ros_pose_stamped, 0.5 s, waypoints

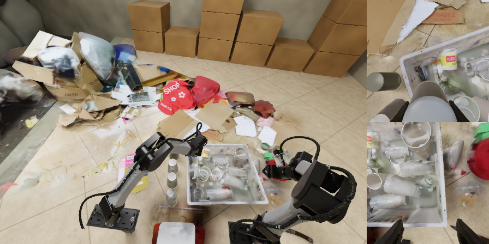R 299 -455 327, 41 13 -90, 6 -99 -11, 67. L 447 -37 259, 60 -12 -79, -22 -98 -1, 49. Camera -114 11 1104, 68 5 -73, 11 -99 3
right_pose: {position: {x: 0.2992, y: -0.4554, z: 0.3268}, orientation: {x: -0.975, y: -0.019, z: -0.213, w: 0.062}}
right_gripper: {position: 0.0670}
left_pose: {position: {x: 0.4469, y: -0.0373, z: 0.2590}, orientation: {x: 0.940, y: -0.106, z: 0.322, w: 0.029}}
left_gripper: {position: 0.0488}

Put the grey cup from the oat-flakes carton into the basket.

right_pose: {position: {x: 0.3008, y: -0.4662, z: 0.2716}, orientation: {x: -0.974, y: -0.028, z: -0.206, w: 0.092}}
right_gripper: {position: 0.0603}
left_pose: {position: {x: 0.4610, y: -0.0966, z: 0.2107}, orientation: {x: 0.938, y: -0.092, z: 0.332, w: 0.026}}
left_gripper: {position: 0.0459}
